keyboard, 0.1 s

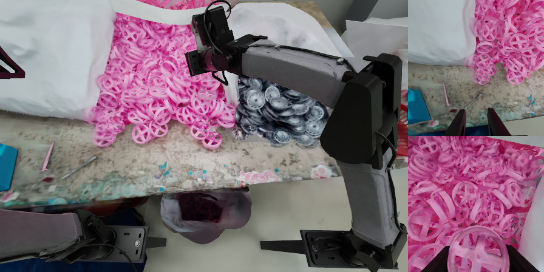R -19 359 517, -32 56 76, 92 0 39, 64. L -380 218 281, 3 88 48, 100 -2 -3, 27. Camera 522, 0 85 53, 100 0 0

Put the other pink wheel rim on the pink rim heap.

R> f5 x19
